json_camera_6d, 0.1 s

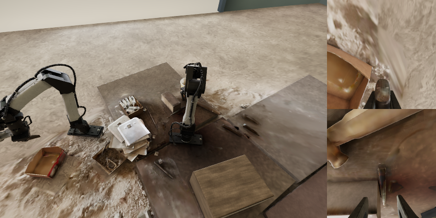R 156 -57 1133, -14 73 67, 57 61 -55, 37. L -740 159 869, -29 61 74, -46 -77 45, 15. Camera 887, 0 -66 -75
{"right": {"position": [0.156, -0.057, 1.133], "rotation": [0.808, -0.309, 0.502, 0.573, 0.612, -0.546], "gripper": 0.037}, "left": {"position": [-0.740, 0.159, 0.869], "rotation": [-0.838, 0.210, -0.503, -0.460, -0.767, 0.446], "gripper": 0.015}}

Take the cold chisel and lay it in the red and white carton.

{"right": {"position": [0.156, -0.057, 1.133], "rotation": [0.808, -0.308, 0.502, 0.573, 0.611, -0.546], "gripper": 0.038}, "left": {"position": [-0.692, 0.200, 0.844], "rotation": [-0.797, 0.342, -0.499, -0.585, -0.644, 0.493], "gripper": 0.000}}
